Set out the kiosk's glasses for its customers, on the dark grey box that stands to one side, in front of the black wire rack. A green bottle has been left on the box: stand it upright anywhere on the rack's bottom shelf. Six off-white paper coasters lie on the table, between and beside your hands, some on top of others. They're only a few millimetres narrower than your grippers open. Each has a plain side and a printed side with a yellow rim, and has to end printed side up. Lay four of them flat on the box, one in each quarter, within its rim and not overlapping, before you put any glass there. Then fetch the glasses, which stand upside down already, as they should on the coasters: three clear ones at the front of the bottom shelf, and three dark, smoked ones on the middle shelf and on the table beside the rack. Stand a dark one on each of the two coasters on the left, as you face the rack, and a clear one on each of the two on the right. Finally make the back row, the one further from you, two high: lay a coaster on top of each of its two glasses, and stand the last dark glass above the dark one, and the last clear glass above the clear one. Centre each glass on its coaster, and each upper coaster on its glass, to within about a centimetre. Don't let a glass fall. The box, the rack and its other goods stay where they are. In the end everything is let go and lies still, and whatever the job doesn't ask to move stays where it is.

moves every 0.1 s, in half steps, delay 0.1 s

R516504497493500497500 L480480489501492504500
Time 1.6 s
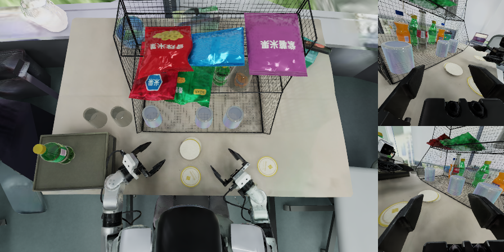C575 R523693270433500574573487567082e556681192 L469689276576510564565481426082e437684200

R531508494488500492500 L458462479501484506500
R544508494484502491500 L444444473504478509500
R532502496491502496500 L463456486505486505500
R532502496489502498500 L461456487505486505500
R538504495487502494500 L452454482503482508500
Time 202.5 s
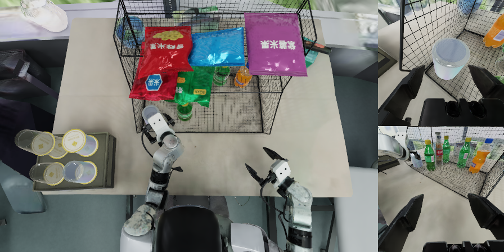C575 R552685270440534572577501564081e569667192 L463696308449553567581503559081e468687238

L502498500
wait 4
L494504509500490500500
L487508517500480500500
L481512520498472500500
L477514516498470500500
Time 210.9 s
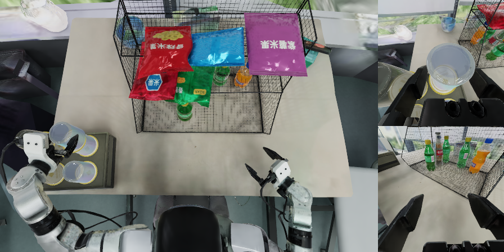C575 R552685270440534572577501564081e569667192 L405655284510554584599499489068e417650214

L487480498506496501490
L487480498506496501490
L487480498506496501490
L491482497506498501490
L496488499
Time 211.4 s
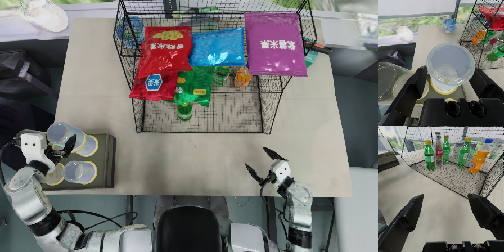C575 R552685270440534572577501564081e569667192 L404654284508552585600499491068e417650214

L498494498
hold
hold
hold
hold
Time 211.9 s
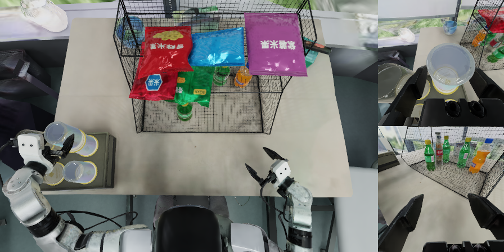C575 R552685270440534572577501564081e569667192 L403653284508551585600500491068e417650213

L500510500
L500520498
L502522498
L502520498
L500510500
L500504500
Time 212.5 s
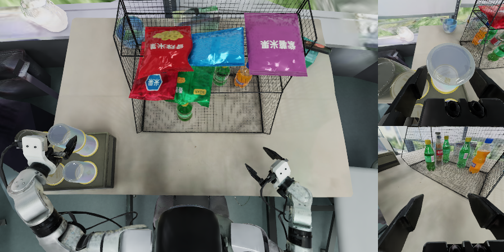C575 R552685270440534572577501564081e569667192 L404656283508552585600499491068e417652212

L500502500500498502516
L500502500500498500516
L500504500498498498511
L500508498
L500510498
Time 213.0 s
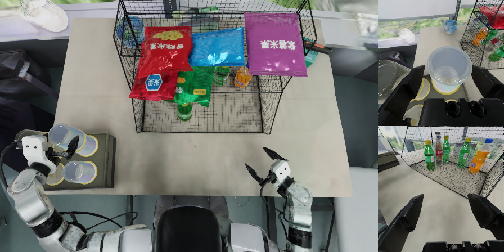C575 R552685270440534572577501564081e569667192 L403656283507551586600501491081e417652212

L502506500
hold
hold
L500478490510502498500
L498454480522502498500
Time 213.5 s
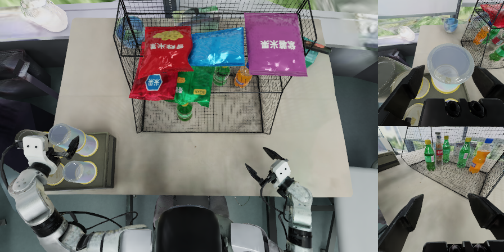C575 R552685270440534572577501564081e569667192 L403656283507551586600500492081e417653212

L498456466520500498500
L497468462514498501500
L498480464509500503500
L497482470507500503500
L498486476
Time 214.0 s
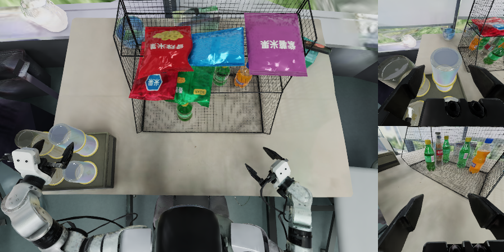C575 R552685270440534572577501564081e569667192 L403649276508541591600500491081e418655208

L498492480
L496496480502498500500
L497496482
L497496482
L497496484500500502500
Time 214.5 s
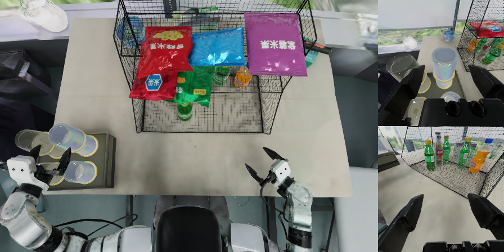C575 R552685270440534572577501564081e569667192 L403647272508539592600500491081e418656206

L498500488
L497502494
hold
hold
L498502498
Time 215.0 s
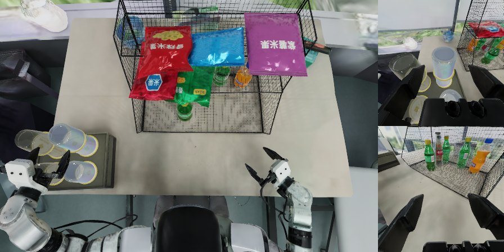C575 R552685270440534572577501564081e569667192 L403647271508538592600500491081e418656205

L498504498
hold
hold
hold
hold
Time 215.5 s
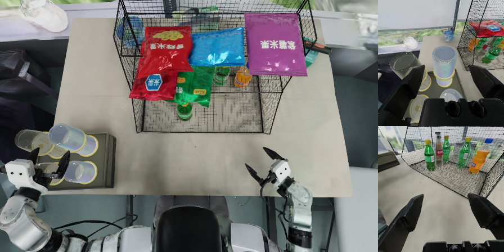C575 R552685270440534572577501564081e569667192 L403647271508539592600500491081e418656204

hold
hold
hold
hold
hold
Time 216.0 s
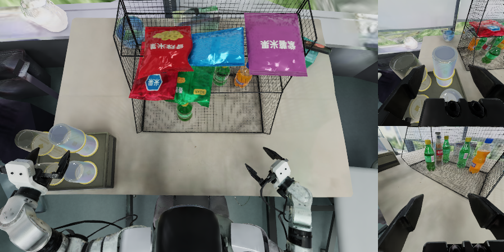C575 R552685270440534572577501564081e569667192 L403647271508539592600501491081e418656204

hold
hold
hold
hold
hold
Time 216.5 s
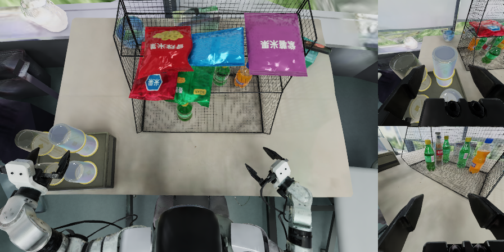C575 R552685270440534572577501564081e569667192 L403647271508539592600501491081e418656204

done
